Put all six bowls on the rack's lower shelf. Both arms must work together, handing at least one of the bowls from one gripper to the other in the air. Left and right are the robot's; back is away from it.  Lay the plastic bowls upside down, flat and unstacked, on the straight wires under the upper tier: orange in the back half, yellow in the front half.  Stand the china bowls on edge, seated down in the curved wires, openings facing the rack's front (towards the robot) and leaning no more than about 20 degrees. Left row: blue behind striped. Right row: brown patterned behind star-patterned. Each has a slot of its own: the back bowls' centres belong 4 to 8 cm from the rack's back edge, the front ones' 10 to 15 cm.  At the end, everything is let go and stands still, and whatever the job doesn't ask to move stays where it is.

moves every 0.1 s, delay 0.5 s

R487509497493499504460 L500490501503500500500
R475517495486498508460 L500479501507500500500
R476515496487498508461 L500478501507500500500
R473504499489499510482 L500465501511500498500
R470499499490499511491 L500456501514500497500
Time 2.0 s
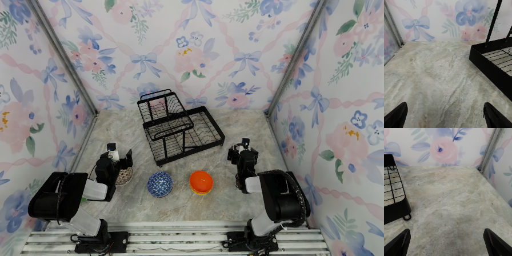C550 R568700385516534593599493485094 L413700378496527596600503504093

R467497499491498511500 L500454501514500496500
R463494498489498513500 L498457502513498492500
R461494495487498514500 L496463504512497487500
R462491495488497514500 L495469506510497486500
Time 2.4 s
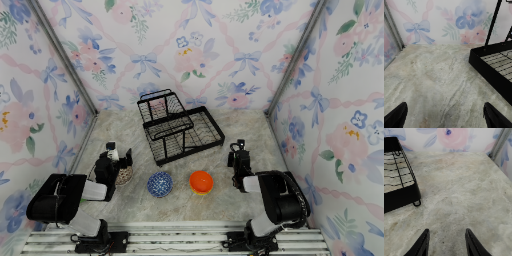C550 R562706382511547588599495490041 L413697378496524597600503504093

R460489492487497514500 L493470509510497483500
R459489489485498514500 L490468511510496481500
R460488488485498513500 L490468511510496481500
R459486485485498513500 L489470510510496480500
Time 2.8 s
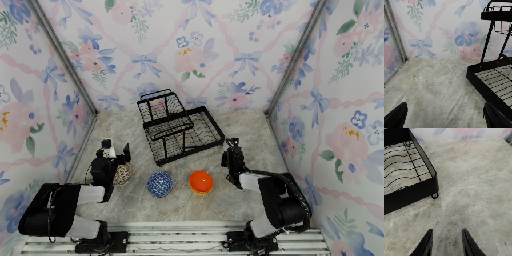C550 R550707381503559581600505493037 L413685378496511599600497505093

R461487481483498512500 L488473509509496480500
R461487478483498512500 L487474509509496480500
R461485476482499511500 L487475509509496480500
R462486472481499510500 L486476509508496480500
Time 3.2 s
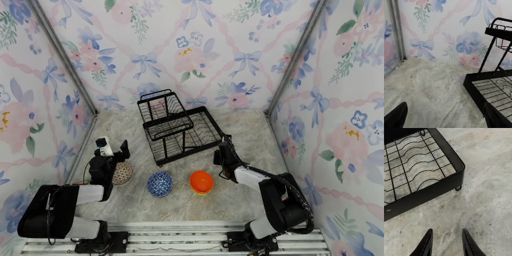C550 R537704380491568573599516497037 L411682380493508599598481508093

R463486470480500509500 L486478509508496480500
R465488467479500508500 L486479508508496480500
R467490464478500507500 L487481508508496480500
R468491462478500507500 L487482508507496481500
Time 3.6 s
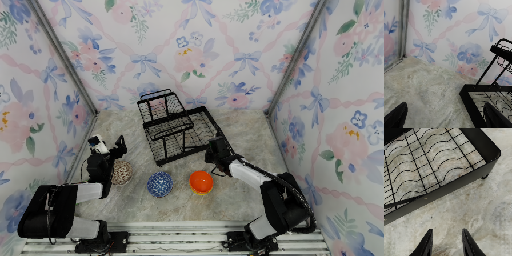C550 R525700375482576562597526497037 L407678381490505599592464511093

R478494470483501505500 L490484507506497486500
R480493469482501504500 L489485507506497486500
R479491467481501504500 L488485506506497485500
R473487463480500505500 L485484507507496483500
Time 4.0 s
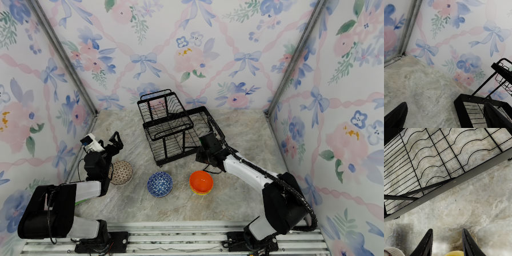C550 R514695369474582551595532495037 L404676382486503599585449513093

R471486458478499505500 L485483507508496481500
R474489455476500504500 L485482507508496480500
R478492457477500503500 L486483507508497482500
R479495455476500502500 L484481507509497480500
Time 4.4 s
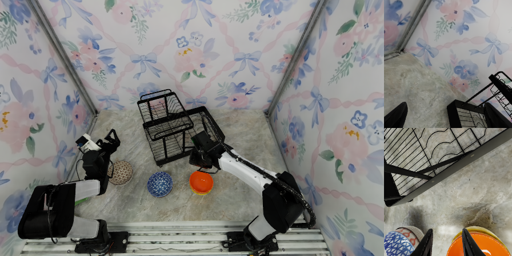C550 R506692360470588537593536491037 L401675383484501599576436513093

R479497453474499502500 L482480507510496479500
R484497462479500501500 L486481507509497483500
R485501464479500500500 L486480507509497482500
R485503467479500499500 L485480506510497481500
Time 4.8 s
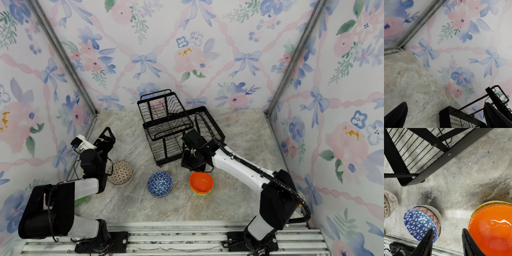C550 R496687349463591519591539485037 L397673384480500598561422512093

R487502473482499499500 L486481505509497485500
R489506477484499499500 L486481505509498484500
R491507480486499499500 L486481505510498484500
R491507482488499499500 L486480505510498485500
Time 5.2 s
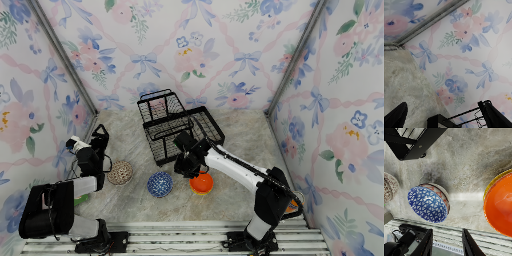C550 R490687340462592504590538480037 L393671384476498597548413510093

R492507486491499499500 L488481505509498487500
R495506489493500499500 L491481504508499489500
R497505493495500499500 L491481504508499491500
R497507494495500499500 L491483504507499492500
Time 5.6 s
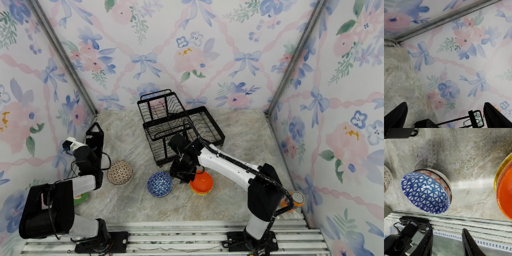C550 R486690334462592490591534475037 L389668385473496596533406505093

R497509493495500499500 L492483504507499493500
R498510493495500499500 L493483504507499494500
R499510492495499499500 L494484504506499495500
R500509491495499498500 L494485504505499497500
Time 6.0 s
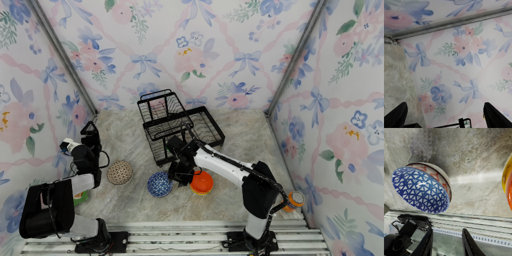C550 R484693332463592485591532474037 L387667385470495595521402501093

R502508491495499498500 L495485504505499498500
R502506490495499498500 L495486504504499499500
R502505490495499498500 L496487503504499500500
R503505490495500498500 L496487503504499500500
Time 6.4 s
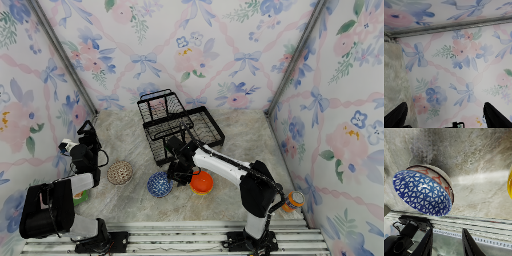C550 R483694333462591485591533473037 L385666385469494595514401498093

R503505490495500498500 L496489502503499500500
R503505490496499498500 L497493501
R503504493497499498500 L499496501
R503502495498500498500 L500498500
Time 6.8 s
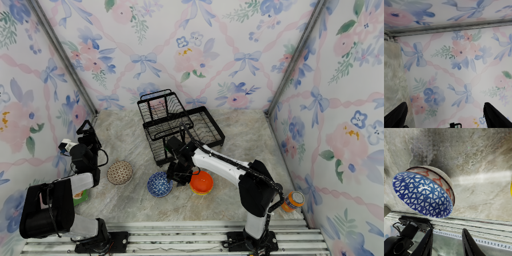C550 R482695333462591485591533473037 L385665386469493595512401496093

R502502497
R502501499
hold
hold
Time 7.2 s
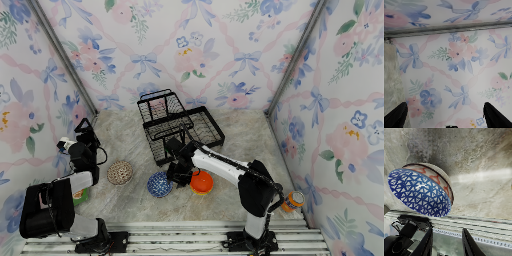C550 R483696331463591483591532473037 L384663386468491594511401494093

hold
hold
R495510505
R490519510503500500500
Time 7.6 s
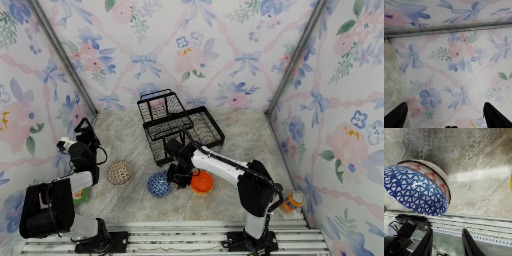C550 R483696330464591481591530473037 L384662386468491594511401494093

R489526510502500500500
R490527508502500499500
R493519507
R494512507503500500500
R496505507503501501491
R496502506503501501491
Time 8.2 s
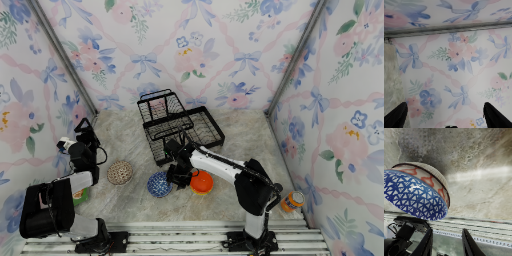C550 R482700331465592480592529472037 L384662386468491594511401494093

R497501505503500501495
R498501505503500500500
R498500505
R499500504
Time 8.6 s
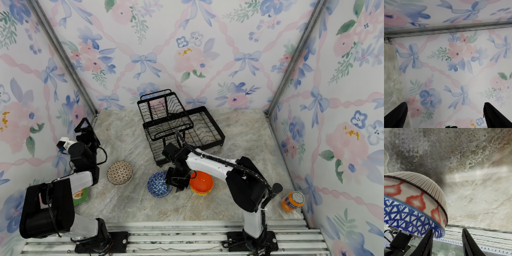C550 R481706331467592479592527472035 L384662386468491594511401494093

R499500504503500500491
R499500503502500500491
R499500502501500500495
hold
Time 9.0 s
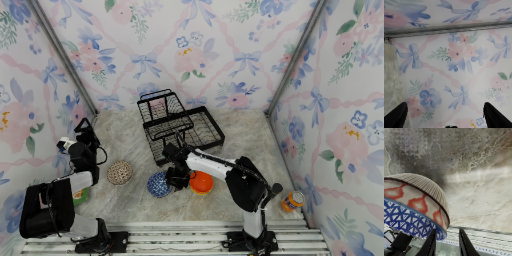C550 R481707332466592480592528472028 L384662386468491594511401494093

hold
hold
R499499501500500500481
R499499501500500501481
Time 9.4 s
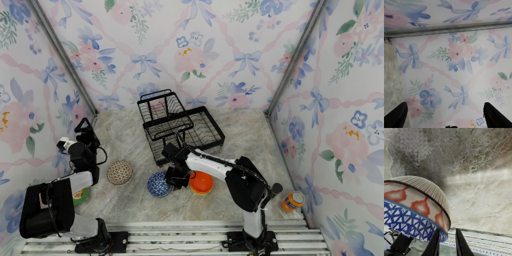C550 R480707332466592481592528472020 L384662386468491594511401494093

R499499501500500501494
hold
hold
hold
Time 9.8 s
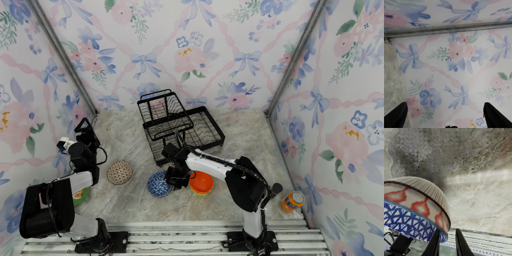C550 R480707332466592481592528472013 L384662386468491594511401494093

R505488496498500498496
R510478492496500495496
R501461500500500500496
R490447509505499506496
R491446512512498513496
R498448512516496517496
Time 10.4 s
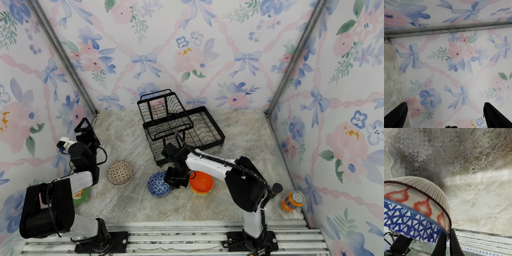C550 R480707332466592481592528473005 L384662386468491594511401494093

R511454511520493519496
R515458513523491520496
R517465523526490520496
R514469529527489519496
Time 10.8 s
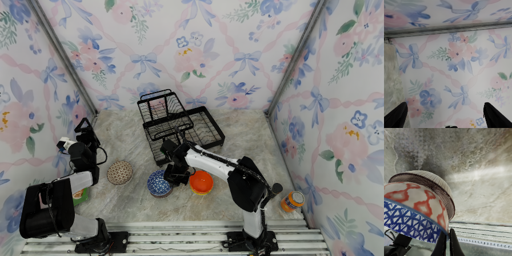C550 R479698333467592482592528473005 L384662386468491594511401494093

R512473534529488517496
R511474536530487516496
R514475536531488514496
R516475536531489513496
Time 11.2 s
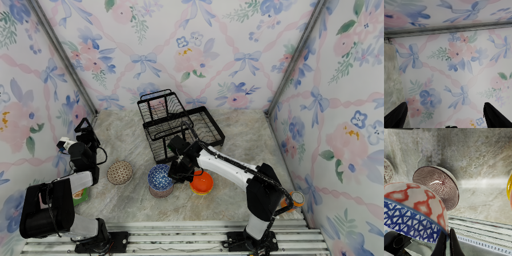C550 R486690335456589493589543482005 L384662386468491594511401494093

R520474535532490512496
R523474534532490511496
R526472533532492509496
R526471532531493508496
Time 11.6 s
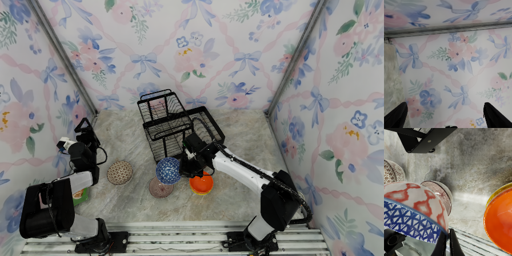C550 R493689342449586505586551496005 L384662386468491594511401494093

R518470528528493508496
R518469529527494507497
R520469531527495506496
R525469533528497505496
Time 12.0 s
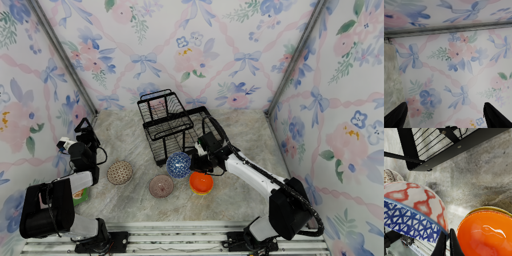C550 R504690351446582519584553510005 L384662386468491594511401494093

R526468536529498504496
R524467539530498503496
R522466541530498502496
R513467534527497503496
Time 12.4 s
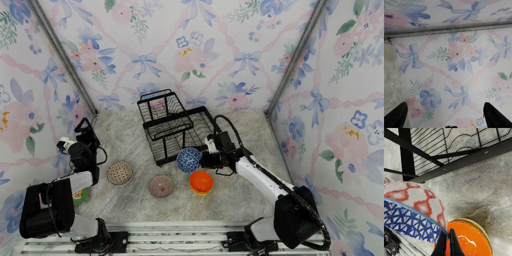C550 R514689358446578532584551519005 L384662386468491594511401494093

R512467537526498502496
R512468541526498501496
R516468547527500500496
R512469541525499500496
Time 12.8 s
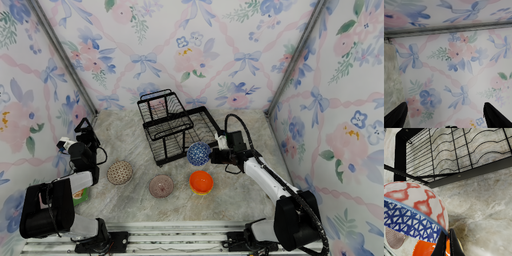C550 R526689366449573545586546523005 L384662386468491594511401494093

R507464545526499500496
R504460550527498499497
R506458558529499499497
R505454550527499499497
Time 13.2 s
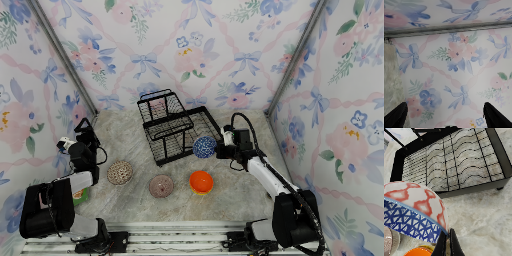C550 R532687375451567556587541527005 L384662386468491594511401494093

R497451552528498499497
R489451555528496498497
R485455560528495497497
R488458548525496498496
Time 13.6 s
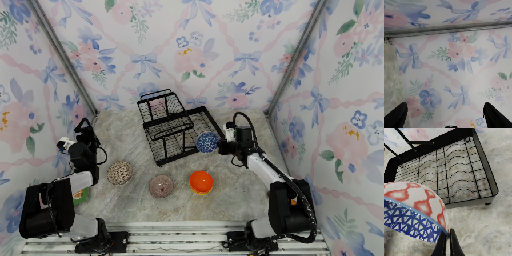C550 R536690386454563563589535530005 L384662386468491594512401494093

R485459540524495498497
R484459535524495498497
R484459537523495498496
R485460534522496498497
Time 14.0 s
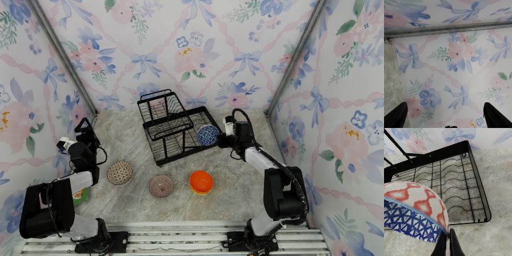C550 R536689398455557568589530534005 L384662386468491594512401494093

R487459531521497499496
R490457526521497500497
R491456525520497501497
R491456525520497501497
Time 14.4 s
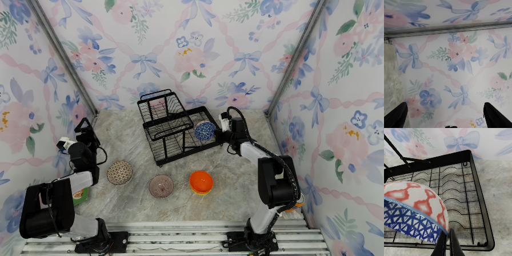C550 R533691404454555570589525539005 L384662386468491594512401494093

R490457526520497501496
R489458525519497501497
R489458524519497501497
R490457522518498501497
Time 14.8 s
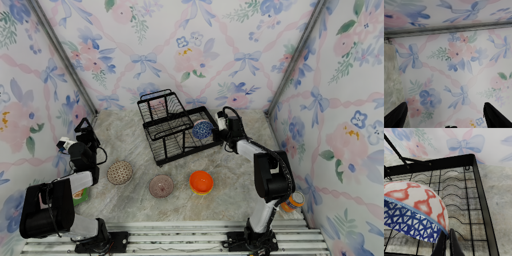C550 R531692408454554570588521542005 L384662386468491594512401494093

R492455520518498502497
R493455518518499502497
R494455517517499503497
R494456517517499503497
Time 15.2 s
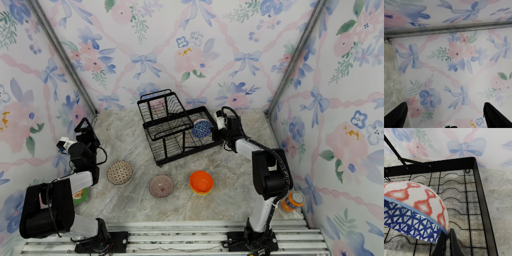C550 R530693411453553571588519544005 L384662386468491594512401494093

R494456516517499503497
R494459515516499502497
R495465512513499502497
R497473508510499502497
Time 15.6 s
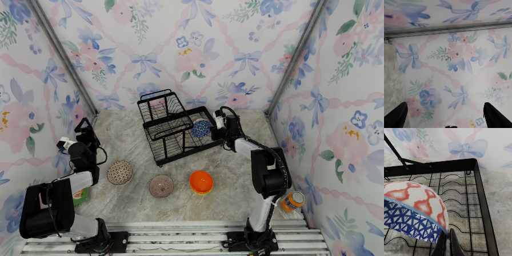C550 R529693412453553571588517545005 L384662386468491594512401494093

R499481504507500501497
R500487501504500501497
R500492499
R501494499
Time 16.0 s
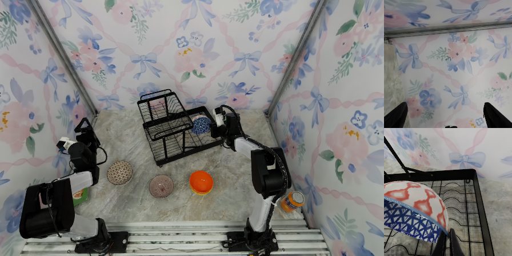C550 R527687415452546575587515547005 L384662386468491594512401494093

R501495499
R501497499
hold
hold
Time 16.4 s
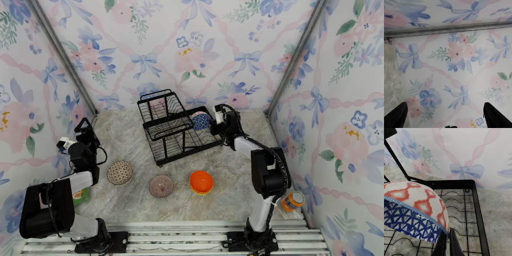C550 R527684416452542577587513547005 L384662386468491594512401494093

R500502499
R500502499
R500502499
R500502499
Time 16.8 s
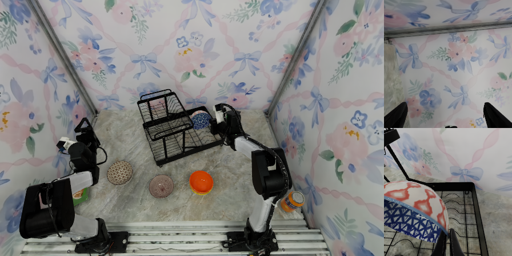C550 R527682416452540578587513548005 L384662386468491594512401494093

R500502499
R500502499
R500502499
R500502499
R490502510506498498497
R480501521511497496497
R476502525513496496497
R469512529512496495497
R468521528510496495497
R469524528509497495497
R467525528508497495497
R466524527508498495497
R468523526508498496497
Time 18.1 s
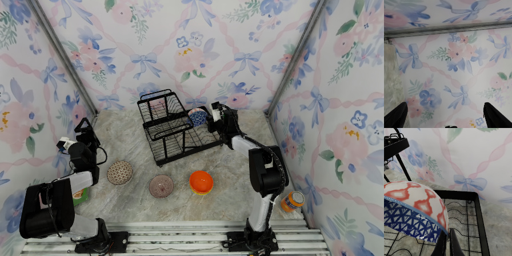C550 R522680420449534579585506553005 L384662386468491594512401494093

R468527524508499496497
R468531524507499497497
R477529520505501497497
R482534516503501498497
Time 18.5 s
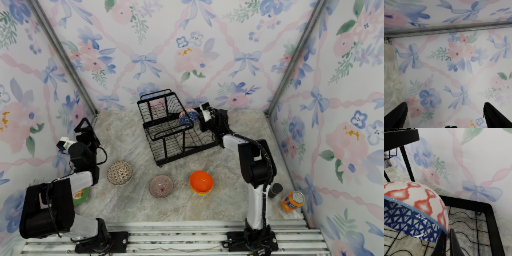C550 R509686427444530577580498559005 L384662386468491594512401494093

R487538513502502499497
R492544512500503499497
R496552510498503498497
R498551506496503497497
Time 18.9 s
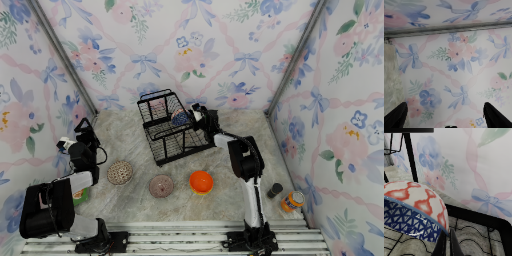C550 R499690432441526576578492563005 L384662386468491594512401494093

R500545505495503497497
R501534502494503497497
R502536498491503495497
R503534495488503494497
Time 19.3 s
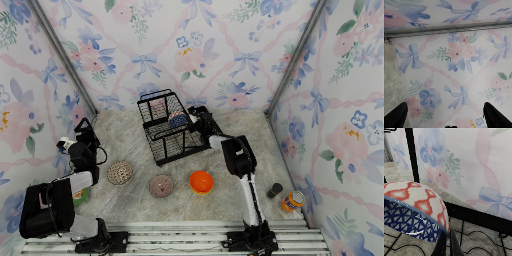C550 R495701435440526576577491564005 L384662386468491594512401494093

R504532492485503493497
R505527491483503492497
R505521490481503491497
R504516491481502490497
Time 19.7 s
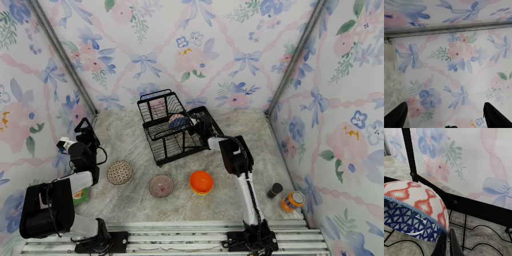C550 R495705436440527576577491564005 L384662386468491594512401494093

R503510493482502491497
R503509494487502493497
R502509494491502494497
R502508494494502496497
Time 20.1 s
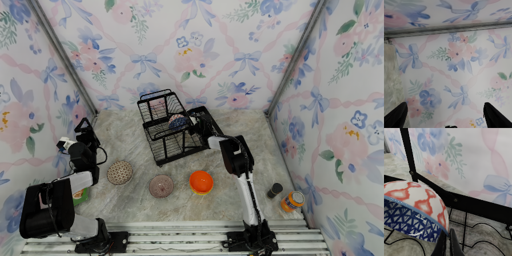C550 R495705435442533574577493564005 L384662386468491594512401494093

R501508496495502496497
R501507496496501497497
R500507497496501497497
R500507497497501497497
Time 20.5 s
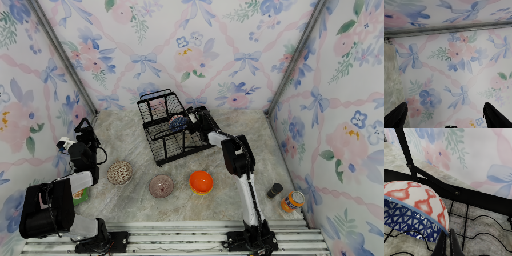C550 R496706434444544570577496564005 L384662386468491594512401494093

R499505498498501498497
R499505498
R498504498
R499505498
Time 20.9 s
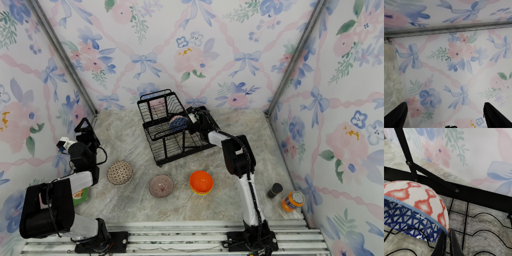C550 R496706434445547569577497564005 L384662386468491594512401494093

R499505499
R499505499
R499505499
R499504499
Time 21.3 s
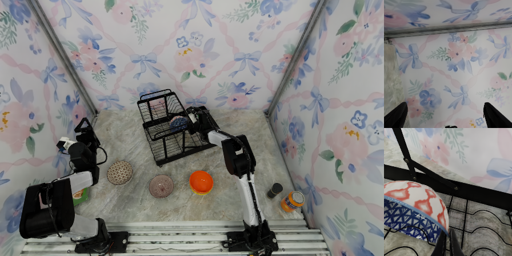C550 R497706434446548569578496563005 L384662386468491594512401494093

R499504499
R499504499
R499504499
R499504499
R499504499
R499504499
R499504499
R499504499
R499504499
R499504499
R499504499499500500523
R499504499499500500523
R500503499499500500516
R507503502
R508503503
R508503503
R509502497
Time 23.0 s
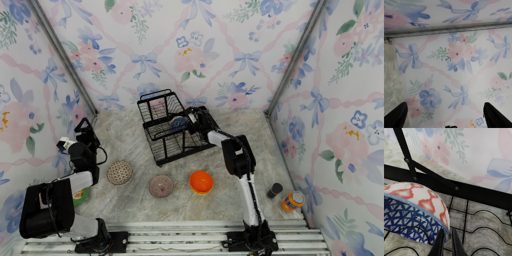C550 R495706433446548569577496563018 L384662386468490594512401494093

R509501492
R515504478494499500500
R520501467489498500500
R521485461485499503510
R522469462483501505510
R519467470485502506505
